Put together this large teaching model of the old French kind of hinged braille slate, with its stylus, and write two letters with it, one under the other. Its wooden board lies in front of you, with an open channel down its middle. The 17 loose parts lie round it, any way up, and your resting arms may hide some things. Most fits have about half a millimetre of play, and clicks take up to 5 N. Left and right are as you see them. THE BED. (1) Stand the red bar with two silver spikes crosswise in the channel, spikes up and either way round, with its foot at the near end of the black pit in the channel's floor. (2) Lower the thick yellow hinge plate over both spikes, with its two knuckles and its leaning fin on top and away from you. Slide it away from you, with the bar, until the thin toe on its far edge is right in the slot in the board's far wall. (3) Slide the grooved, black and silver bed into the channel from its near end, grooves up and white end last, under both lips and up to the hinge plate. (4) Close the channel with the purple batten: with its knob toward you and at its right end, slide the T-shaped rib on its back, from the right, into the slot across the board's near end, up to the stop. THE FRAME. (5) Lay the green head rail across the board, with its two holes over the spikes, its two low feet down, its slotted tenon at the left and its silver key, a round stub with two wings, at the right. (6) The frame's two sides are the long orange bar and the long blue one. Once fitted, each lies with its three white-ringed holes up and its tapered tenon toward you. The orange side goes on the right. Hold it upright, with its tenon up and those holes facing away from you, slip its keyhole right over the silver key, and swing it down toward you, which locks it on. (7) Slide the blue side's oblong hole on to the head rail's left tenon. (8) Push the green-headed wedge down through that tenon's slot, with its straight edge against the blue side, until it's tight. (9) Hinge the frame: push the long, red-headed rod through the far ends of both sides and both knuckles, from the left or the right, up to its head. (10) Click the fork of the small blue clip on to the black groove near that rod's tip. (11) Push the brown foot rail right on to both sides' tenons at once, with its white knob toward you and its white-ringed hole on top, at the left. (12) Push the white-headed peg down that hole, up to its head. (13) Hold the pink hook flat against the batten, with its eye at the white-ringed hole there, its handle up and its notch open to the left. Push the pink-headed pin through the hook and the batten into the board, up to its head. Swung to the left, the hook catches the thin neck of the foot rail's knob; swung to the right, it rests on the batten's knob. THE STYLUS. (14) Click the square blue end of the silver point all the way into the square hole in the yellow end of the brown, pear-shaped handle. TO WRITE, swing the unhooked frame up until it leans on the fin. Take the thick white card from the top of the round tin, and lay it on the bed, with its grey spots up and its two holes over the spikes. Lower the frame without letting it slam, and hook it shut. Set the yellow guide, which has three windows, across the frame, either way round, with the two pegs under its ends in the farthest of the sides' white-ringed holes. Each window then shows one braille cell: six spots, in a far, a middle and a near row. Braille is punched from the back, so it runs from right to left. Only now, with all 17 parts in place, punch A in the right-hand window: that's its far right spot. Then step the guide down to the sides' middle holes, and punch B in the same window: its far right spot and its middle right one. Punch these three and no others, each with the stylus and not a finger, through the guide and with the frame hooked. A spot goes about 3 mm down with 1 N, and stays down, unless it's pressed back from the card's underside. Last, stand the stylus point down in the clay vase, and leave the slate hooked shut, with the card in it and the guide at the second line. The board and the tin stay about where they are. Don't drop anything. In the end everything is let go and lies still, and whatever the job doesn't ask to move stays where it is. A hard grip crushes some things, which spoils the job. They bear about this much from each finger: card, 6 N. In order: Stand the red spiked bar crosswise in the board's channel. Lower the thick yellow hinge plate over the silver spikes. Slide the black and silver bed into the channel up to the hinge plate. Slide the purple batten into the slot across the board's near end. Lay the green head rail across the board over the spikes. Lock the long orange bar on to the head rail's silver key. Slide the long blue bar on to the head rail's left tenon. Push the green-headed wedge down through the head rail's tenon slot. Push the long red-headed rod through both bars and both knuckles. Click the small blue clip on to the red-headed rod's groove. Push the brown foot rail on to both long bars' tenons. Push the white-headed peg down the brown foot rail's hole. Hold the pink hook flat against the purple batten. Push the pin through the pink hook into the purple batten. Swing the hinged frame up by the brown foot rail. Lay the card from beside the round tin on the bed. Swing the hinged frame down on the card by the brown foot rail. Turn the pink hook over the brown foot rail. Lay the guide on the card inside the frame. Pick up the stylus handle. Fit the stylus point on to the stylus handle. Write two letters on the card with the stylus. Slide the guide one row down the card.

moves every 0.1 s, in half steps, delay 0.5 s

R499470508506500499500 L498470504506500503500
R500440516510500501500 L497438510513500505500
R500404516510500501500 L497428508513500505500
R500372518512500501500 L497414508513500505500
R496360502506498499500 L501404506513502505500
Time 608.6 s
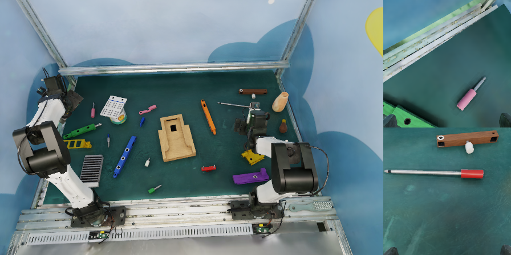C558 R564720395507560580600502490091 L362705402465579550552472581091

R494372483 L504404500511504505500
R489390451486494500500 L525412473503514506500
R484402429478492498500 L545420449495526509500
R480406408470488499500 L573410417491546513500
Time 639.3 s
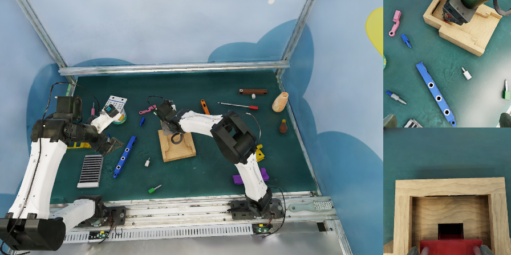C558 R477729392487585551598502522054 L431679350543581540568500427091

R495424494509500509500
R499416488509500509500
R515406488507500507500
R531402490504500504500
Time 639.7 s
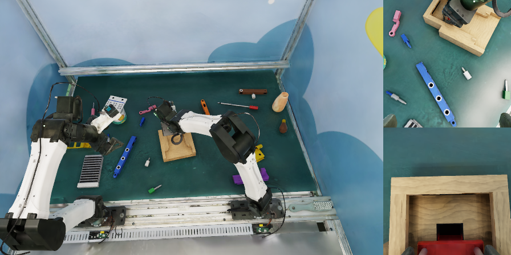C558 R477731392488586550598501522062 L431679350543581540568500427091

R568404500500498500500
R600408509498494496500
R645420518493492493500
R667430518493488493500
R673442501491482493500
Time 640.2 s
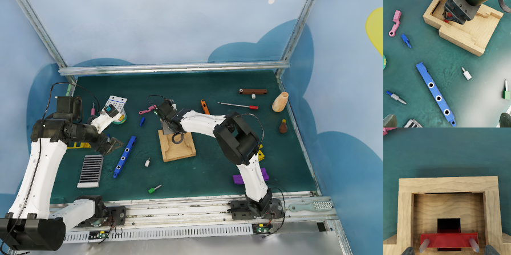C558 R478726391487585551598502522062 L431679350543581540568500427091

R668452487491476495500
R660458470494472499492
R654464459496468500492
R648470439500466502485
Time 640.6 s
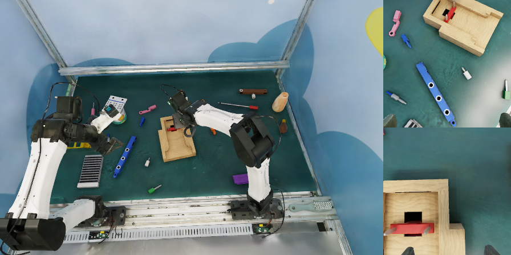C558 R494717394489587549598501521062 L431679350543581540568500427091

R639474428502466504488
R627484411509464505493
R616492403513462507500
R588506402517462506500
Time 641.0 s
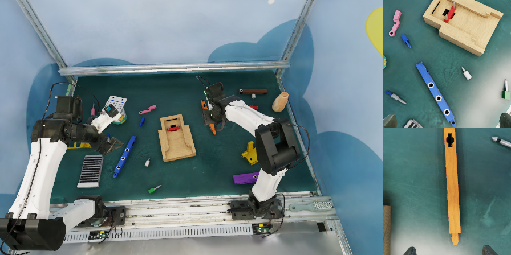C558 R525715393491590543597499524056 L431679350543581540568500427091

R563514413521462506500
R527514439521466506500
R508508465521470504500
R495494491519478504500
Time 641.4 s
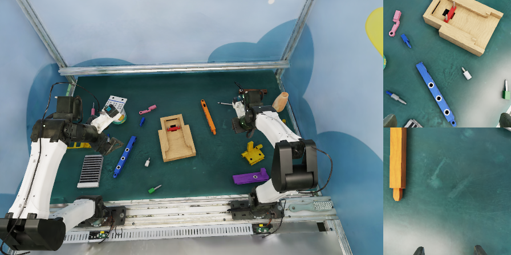C558 R553716382487591540595500531043 L431679350543581540568500427091

R490486503515484504500
R491478509512488503500
R491478507510492503500
R492478505508494503500
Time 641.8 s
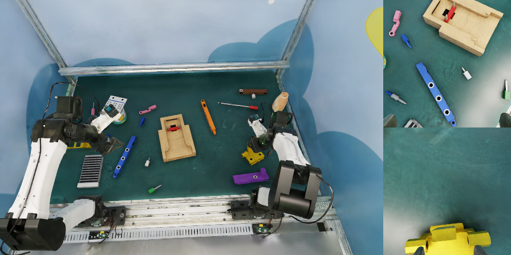C558 R566723366481589541592502540043 L431679350543581540568500427091

R492480505508496503500
R492480503507496505500
R492480503507496505500
R492480503507496505500
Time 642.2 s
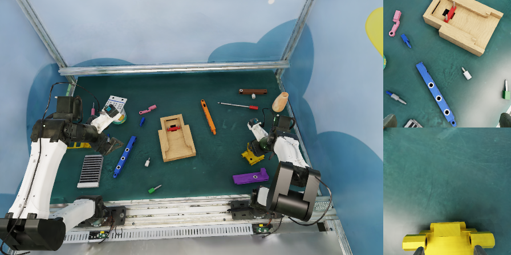C558 R566724365478588543589500546043 L431679350543581540568500427091

R492480503506498503500
R492480503506498503500
R492480503506498503500
R492482503506498503500
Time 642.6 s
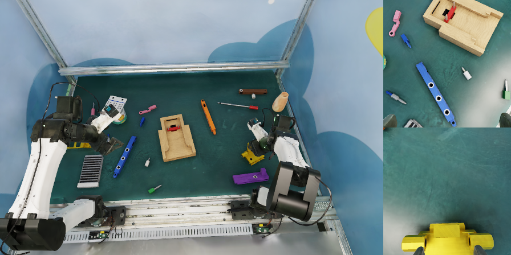C558 R566724365478587543589500546043 L431679350543581540568500427091

R492480503506498503500
R492482501504498504500
R492482501504498504500
R492482501504498504500
R492482501504498504500
R492482501504498504500
R492482501504498504500
R492482501504498504500
R494484501
R496488500
R498492502
R500494504
R500494504
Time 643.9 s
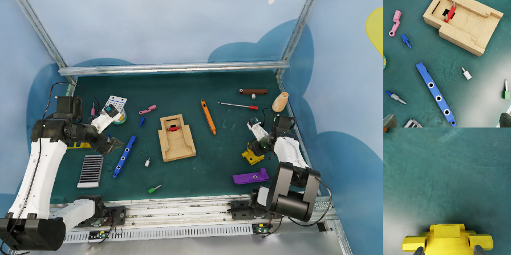C558 R565723366477587544588500547043 L431679350543581540568500427091

R500494504
R498502504
R494510505
R495520511
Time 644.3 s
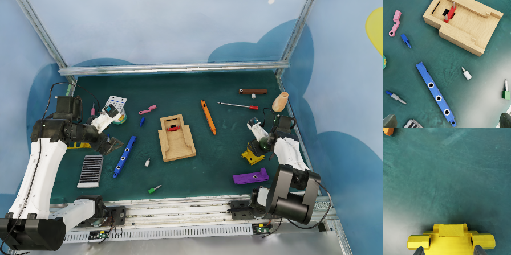C558 R565722365476586544588500547043 L431679350543581540568500427091

R496532515
R495528513500500500500
R497528512
R497522512
R497524510
R497526508
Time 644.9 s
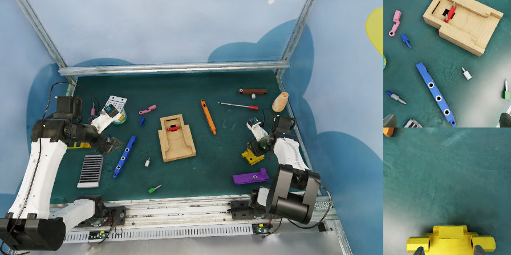C558 R564723366476586545588500548043 L431679350543581540568500427091

R499524508
R499524508
R501522506
R501520506
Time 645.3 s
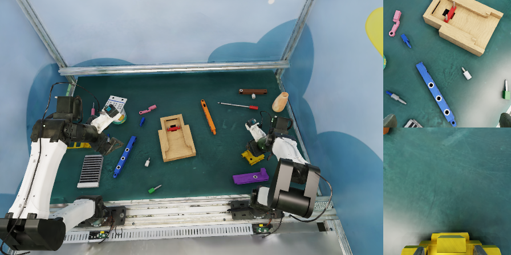C558 R564727367475586545588500548043 L431679350543581540568500427091

R500516504
R500514504
R502512502
R502512500
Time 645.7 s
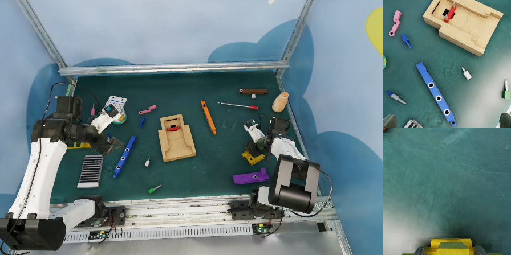C558 R563729368475586545587500548043 L431679350543581540568500427091

R502512500
R502512498
R502512498
R502512498
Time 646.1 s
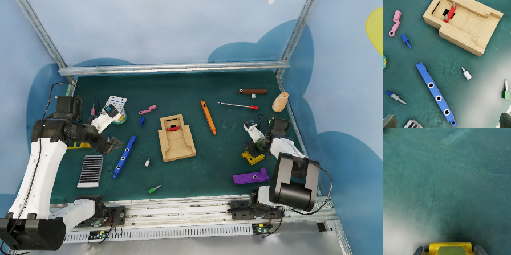C558 R563730369475585546587500548043 L431679350543581540568500427091

R502512498
R502512498
R502510498
R502506500
hold
R502500502502500498492
R502502500502500498492
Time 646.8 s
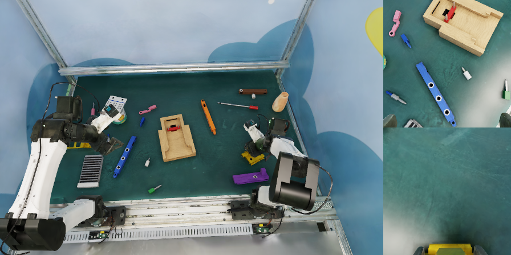C558 R563731369475585546588500548043 L431679350543581540568500427091

R502502500500500500484
R502500500500500500484
R502498502500500500484
R502498502500500500485
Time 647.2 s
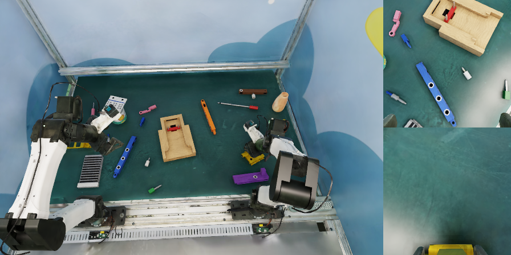C558 R563731369475586545588500548041 L431679350543581540568500427091

R502498502500500500492
R502498502500500500492
R502498502500500500492
hold
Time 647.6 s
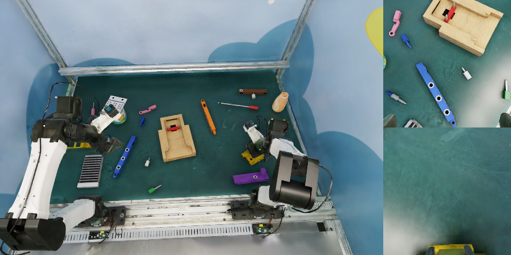C558 R563732368475586545588500548024 L431679350543581540568500427091

hold
hold
R503482510506500497490
R504466520510500497490
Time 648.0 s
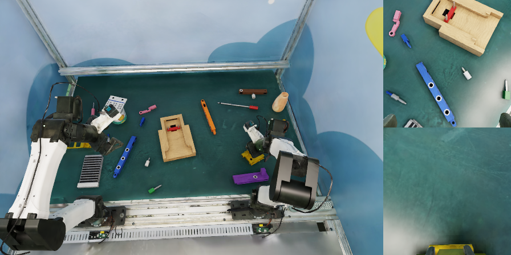C558 R563732368475586545588500548024 L431679350543581540568500427091

R499454524508500497490
R496442533508500497490
R478434557504504498490
R462434575498508498490
R431438600494514499490
R412442612490520497490
R390446611492526497490
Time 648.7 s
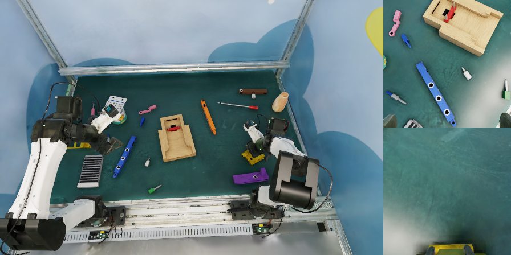C558 R563730369475586544588501548024 L431679350543581540568500427091

R379444608496530496490
R371450591500534498490
R368454579502534498490
R360458564506534499490
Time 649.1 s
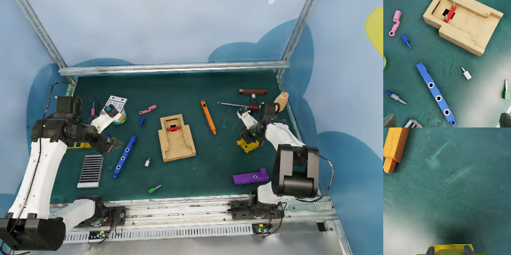C558 R554722381475587542587501549024 L431679350543581540568500427091

R355458556508534501490
R348460541510532503490
R345460533513532505490
R347462517515530506490
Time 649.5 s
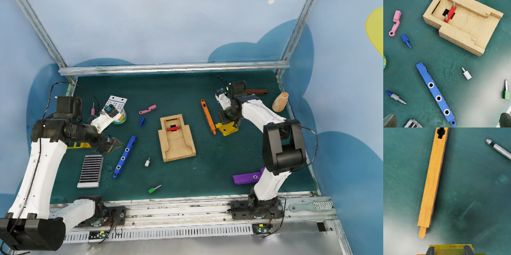C558 R531716398479590539590501545024 L431679350543581540568500427091

R352464508515530506490
R379468501515528506490
R405472500515526506490
R456488501512522503490
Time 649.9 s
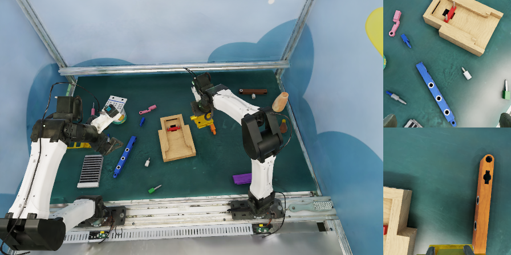C558 R503714405483590541593501537024 L431679350543581540568500427091

R488500503508518499490
R505500511508514499490
R508498515510512499490
R508494515510508501490
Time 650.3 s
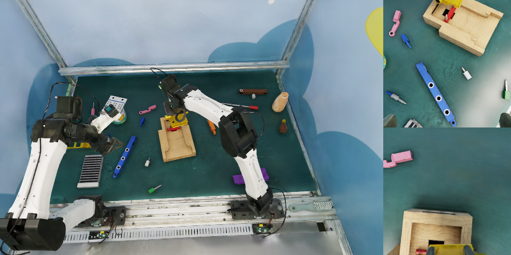C558 R477713404484588545595502531024 L431679350543581540568500427091

R506494515510508501490
R504490518510506501490
R500482518512506503490
R500482518512506503490
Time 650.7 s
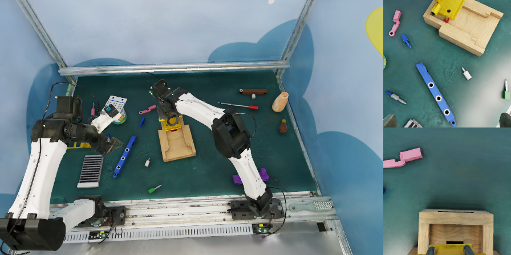C558 R473716402486588545597502526024 L431679350543581540568500427091

R500482518512506503490
R500482520512506503490
R502482518512506503490
R500484516510506503490
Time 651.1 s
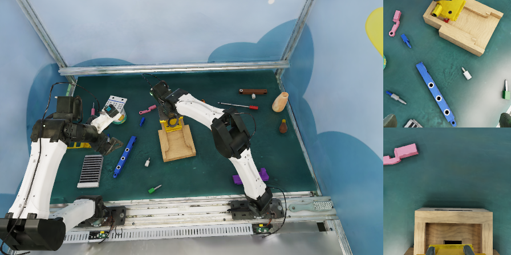C558 R473717401488589545597501525024 L431679350543581540568500427091

R501484512508504503490
R499482512508504503490
R499482512508504503490
R499482512508504503490
R499482512508504503490
R499482512508504503490
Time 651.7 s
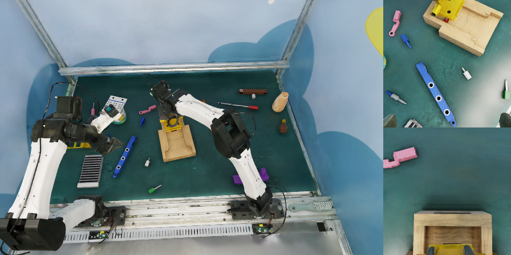C558 R473717402488588546597501524024 L431679350543581540568500427091

R499482512508504503490
R499484510508502501490
R501486508506502501490
R500488504
R502490502
R500488502
R500488502
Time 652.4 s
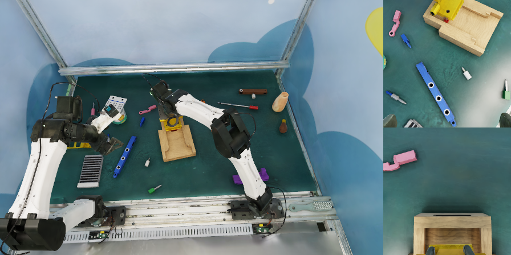C558 R473717403488587548597501523024 L431679350543581540568500427091

R500488502
R500488502
R500488502
R500488502
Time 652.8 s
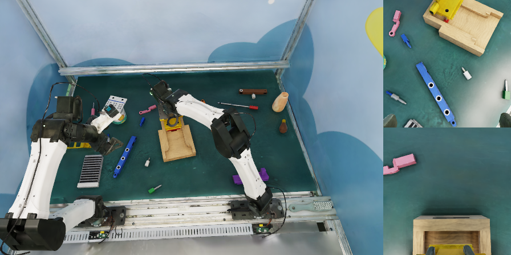C558 R473717403488586549597500523024 L431679350543581540568500427091

R500488502
R502494504
R505498506500502502490
R507502507
R507506507
R507510509
R505510508
R503508506
R501506506
R502506504
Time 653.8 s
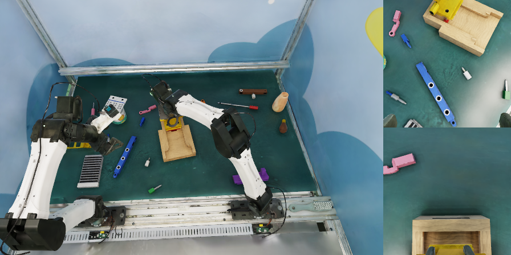C558 R474717404488586549597500523024 L431679350543581540568500427091

R502504504
R502506504
R504504504
R504506504
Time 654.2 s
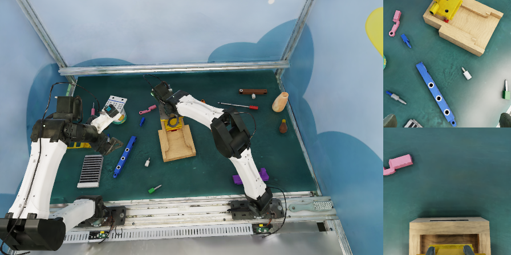C558 R474718404488586549598501522024 L431679350543581540568500427091

R504506504
R502504504
R502504504
R502504504
R504504504
R502504504
R504504504
R504504504
R502504504
R502504504
R502504504
R502504504
R504504504
R502504502
R502504502
R500504500
R500504500
R500504498
R498504498
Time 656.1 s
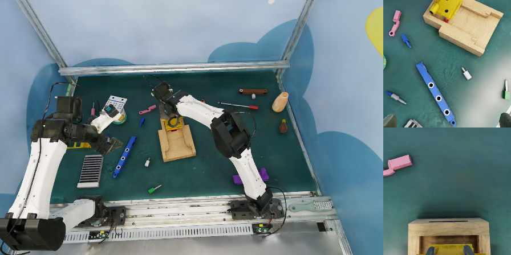C558 R474718405488586550598501522024 L431679350543581540568500427091

R496506496
R493506495
R491508493
R491508493
R493508495
R495508494
R495508494
R495508494
R495508494
R495508494
R495508494
R495508494
R495508494
R495508494
R496506496
R498502498
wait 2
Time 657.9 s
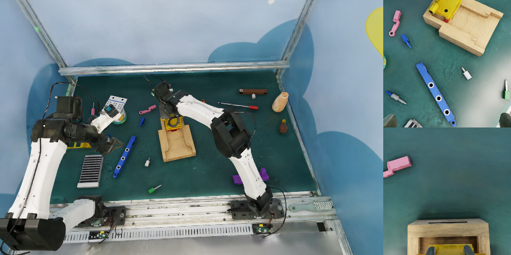C558 R474719405488586550598501521024 L431679350543581540568500427091

hold
R500500500
hold
R500504498
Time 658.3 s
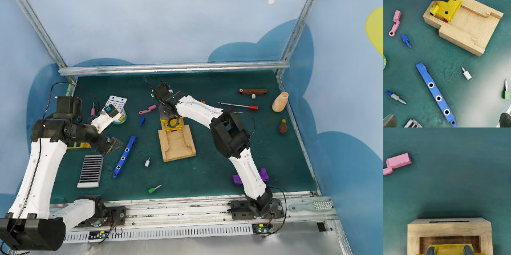C558 R474720404489586549598501521024 L431679350543581540568500427091

R500506498
R500508498
R498506500
R498504500
R498506500
R498506500
R498504498
hold
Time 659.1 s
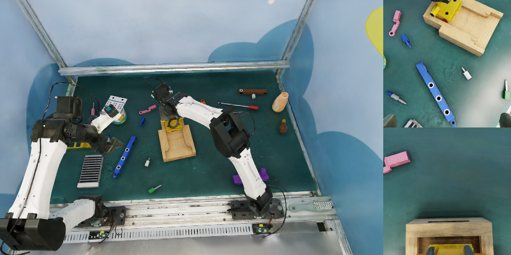C558 R474721404489586549598501521024 L431679350543581540568500427091

hold
hold
R500506496498498498490
R502512496
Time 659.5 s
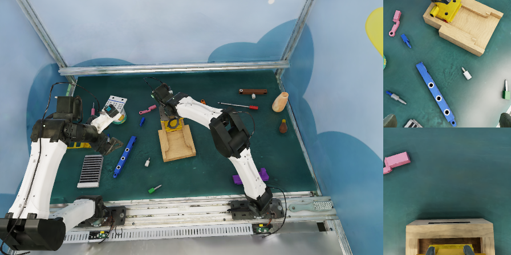C558 R474721404488586549598501521024 L431679350543581540568500427091

R504516496
R502520496
R502520498
R502520498
R502522498
R502522500
R502520500
R500512502
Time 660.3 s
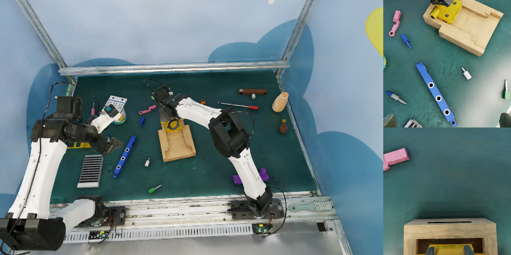C558 R474723404488586549598501522024 L431679350543581540568500427091

R498510504
R498510504
R498510504
R498510504
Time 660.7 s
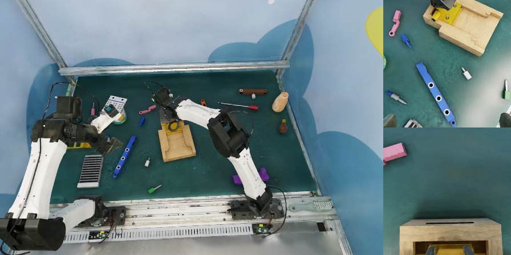C558 R474726404488587549598501522024 L431679350543581540568500427091

R498510504
R498508504
R500500500500500500490
R500500500
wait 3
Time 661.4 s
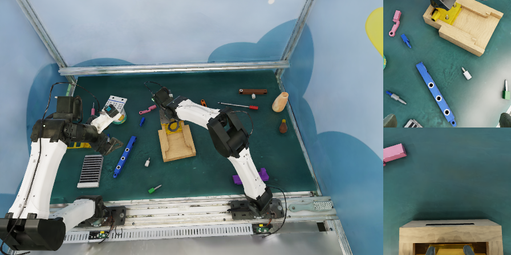C558 R474726404489586549598500522024 L431679350543581540568500427091

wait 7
R501498512502502502490
R502496522504502502490
R499494530506502503490
R496492537508502503490
R498492536508502503490
R497492530508502503490
R497488530511504505490
R498480534513504507490
